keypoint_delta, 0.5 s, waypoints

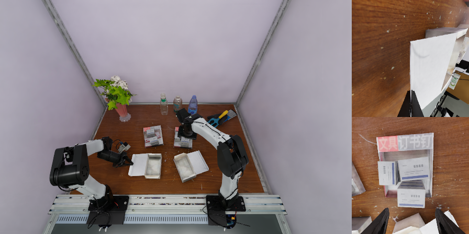R 67 764 475, -3 96 27, 99 7 -14, 66. L -273 836 323, 72 69 -6, 69 -72 2, 1. Camera 889, 0 77 64, 100 0 0

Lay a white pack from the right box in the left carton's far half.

R493518507510507485502501487 L491509497506493510514487510
